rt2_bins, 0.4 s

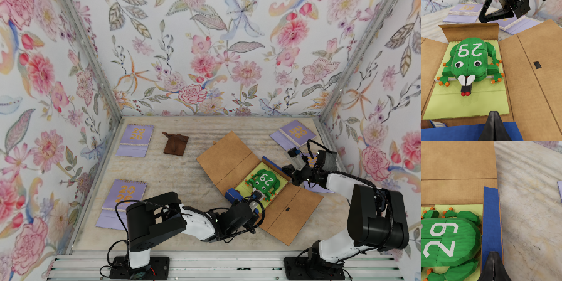R 364 -262 82, 58 55 -60, 69 -72 -1, 0. L 203 -112 70, 59 -67 -46, -75 -66 -1, 0. Camera -136 65 878, 64 -1 -77, 0 -100 1

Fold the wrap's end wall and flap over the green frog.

0 132 127 128 127 122 128 255 128 128 128 128 128 128 255
